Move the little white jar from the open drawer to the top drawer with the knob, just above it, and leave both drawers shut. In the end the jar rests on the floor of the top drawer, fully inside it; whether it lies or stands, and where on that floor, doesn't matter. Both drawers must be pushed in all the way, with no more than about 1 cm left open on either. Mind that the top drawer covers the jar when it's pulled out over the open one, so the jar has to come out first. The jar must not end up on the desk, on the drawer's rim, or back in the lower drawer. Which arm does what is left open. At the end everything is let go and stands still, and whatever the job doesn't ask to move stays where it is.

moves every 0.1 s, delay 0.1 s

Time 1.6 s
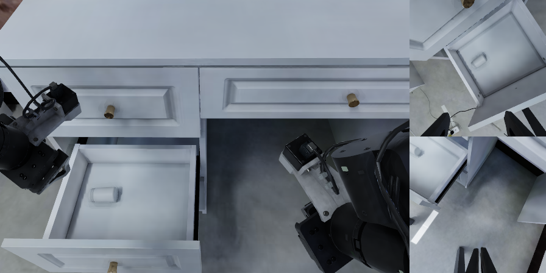C553 R531599295484582555584482551004 L430603321504592539580521444065

R472515501514493498500 L494532515502518509500
R472514502514493498500 L494533514502518509500
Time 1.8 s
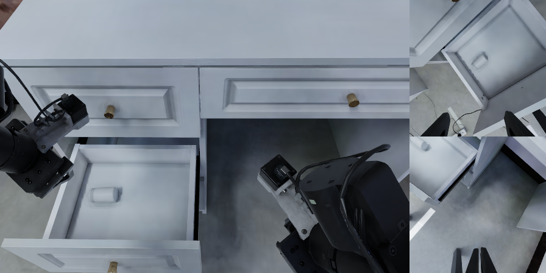C553 R526604293482581555579478557004 L429609322504592539575523438065

R470514502514493499500 L493532514502518509500
R469515502513493499500 L493532515502518509500
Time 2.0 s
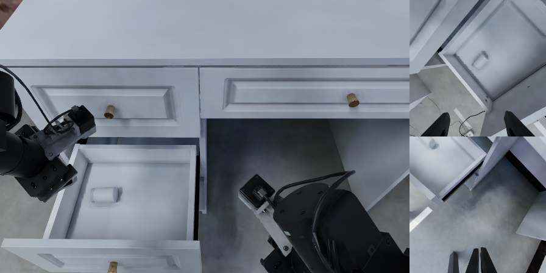C553 R521608291480580557574474563004 L429614324503592538568526432065

R468517502513492499500 L493532514502518509500
R468517502513492499500 L494533513502518509500
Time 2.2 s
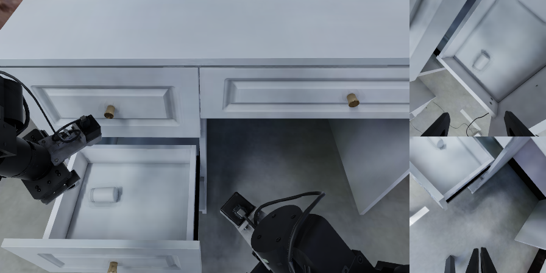C553 R516613290477578558568470567004 L428620325503593538562528426065

R467516502513492499500 L494533513502518509500
R465514502513491500500 L494533513501518509500
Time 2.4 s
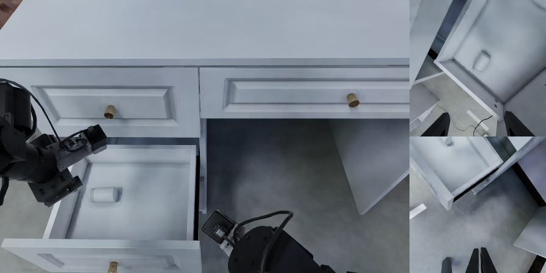C553 R511618288475577558562467571004 L428625327503593537554530421065

R464514502513490500500 L494534513501518510500
R464516502514489500500 L495534513501518510500
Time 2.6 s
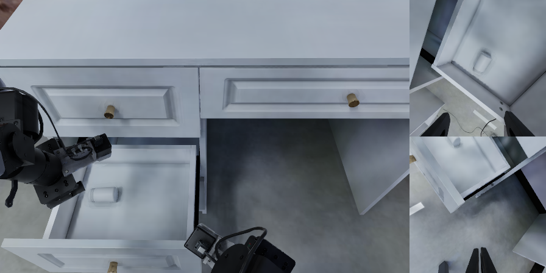C553 R506623287473576559557464574004 L427631328502593536547531417065

R464517502514489500500 L496534512501518509500
R463517502514489500500 L497533512501519509500
